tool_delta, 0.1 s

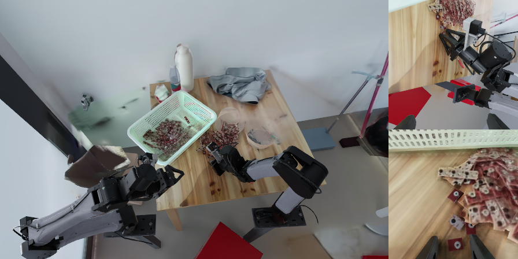R 71 962 457, -51 67 53, 72 -1 70, 37. L -87 761 287, 65 62 43, 61 -77 19, 79. Camera 976, -2 84 55, 100 2 0

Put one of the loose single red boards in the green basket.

R500500500500500500492 L500500500500500500501
